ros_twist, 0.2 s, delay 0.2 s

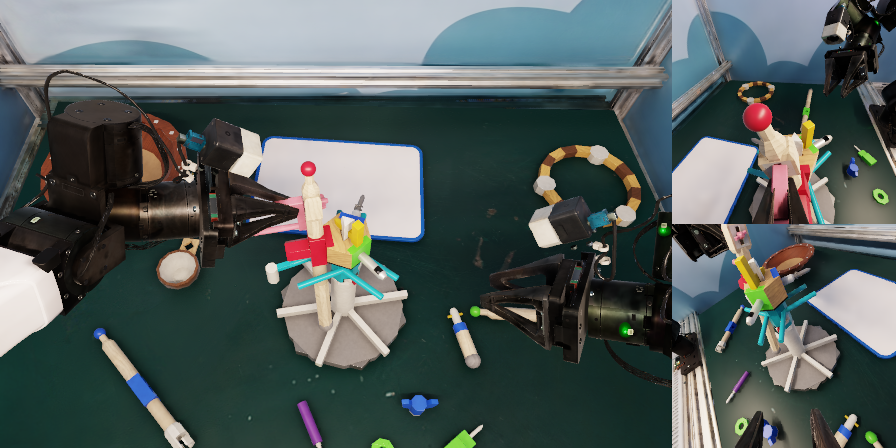R 234 -175 212, 38 82 -43, 79 -53 -30, 31. L 306 59 269, 19 -95 -25, -98 -19 -2, 10. Camera 4 10 703, 54 -1 -84, -1 -100 1

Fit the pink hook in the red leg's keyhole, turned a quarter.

right_twist: {linear: {x: 0.000, y: 0.000, z: 0.000}, angular: {x: 0.00, y: 0.00, z: 0.00}}
right_gripper: {position: 0.032}
left_twist: {linear: {x: -0.001, y: 0.002, z: 0.000}, angular: {x: -0.01, y: 0.01, z: -0.01}}
left_gripper: {position: 0.000}
